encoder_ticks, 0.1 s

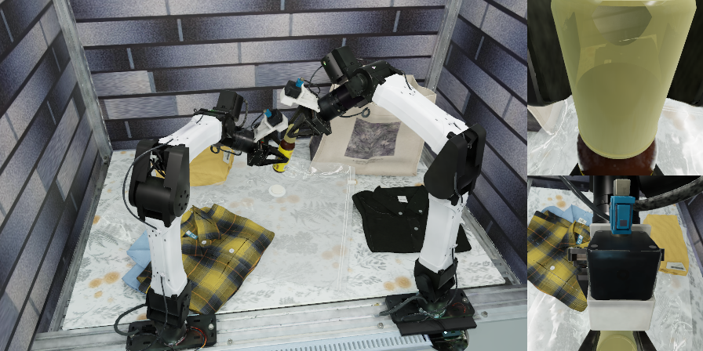R joints 31 98 112 -63 -34 -47, 317 -9 332, 17 75 -63, 98 -9 16, 26. L joints -24 99 86 -38 55 55, 332 8 248, 0 -90 -45, -98 8 -16, 37. Camera -498 152 874, 76 -9 -64, -11 -99 0
2398,3168,3320,1329,1665,1518,26,1776,3177,3027,1621,2678,2678,37

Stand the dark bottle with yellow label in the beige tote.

2398,3168,3320,1329,1665,1518,0,1778,3169,3027,1620,2681,2677,0
